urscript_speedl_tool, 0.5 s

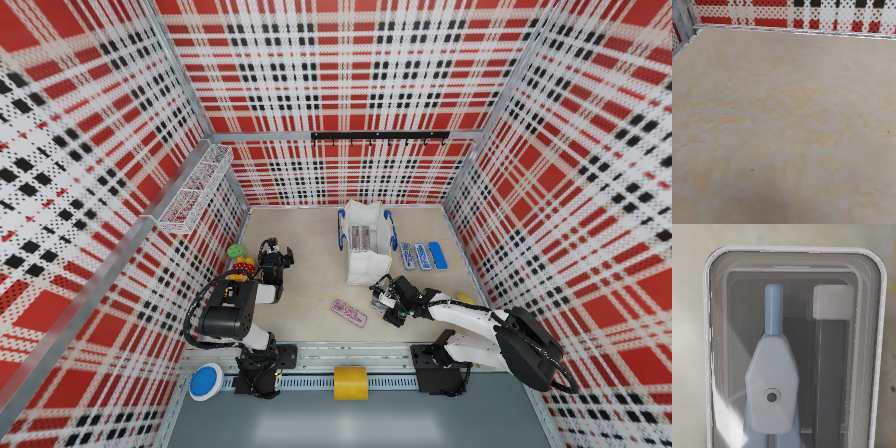R 203 878 277, -30 94 16, 52 2 85, 64. L -265 787 509, -20 32 93, 98 3 20, 91. Camera 895, -1 77 64, 100 1 0

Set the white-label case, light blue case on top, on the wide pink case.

speedl(in_tool([-0.001, 0.000, -0.001, 0.00, 0.01, -0.01]), a=5) # right
rq_move(145) # right
speedl(in_tool([0.000, 0.000, 0.000, 0.00, 0.00, 0.00]), a=5) # left
rq_move(0) # left
